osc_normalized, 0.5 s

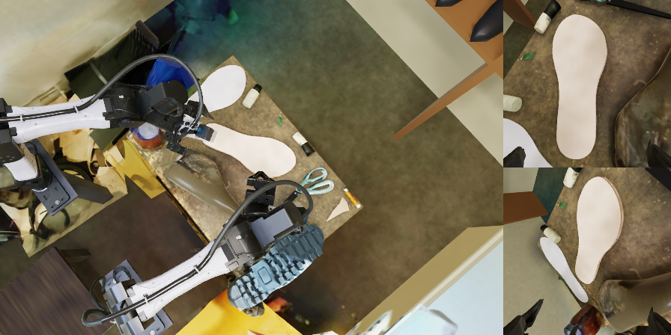R 450 -218 209, 43 45 -78, -59 -51 -62, 91. L 438 -7 156, 40 -51 -76, -87 -48 -14, 91. Camera 363 -300 1165, 12 14 -98, 77 -63 0

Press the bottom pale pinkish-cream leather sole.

done
